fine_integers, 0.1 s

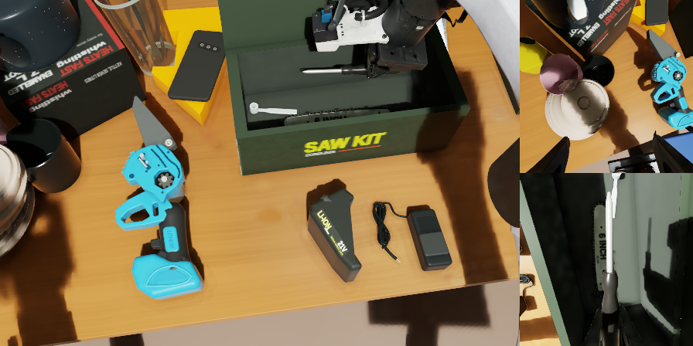R 453 -133 161, 12 23 -97, 99 3 13, 15. L 253 373 295, 45 -10 -89, -21 -98 1, 74. Camera -1 -1 711, 45 4 -89, 3 -100 -4
45321,-13277,16086,-20994,-22017,-3884,1452,25301,37316,29497,29813,-3082,7215,7437

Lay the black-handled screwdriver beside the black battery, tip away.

41463,-11813,15803,-22350,-20479,-3257,868,25301,37291,29494,29808,-3097,7208,7390
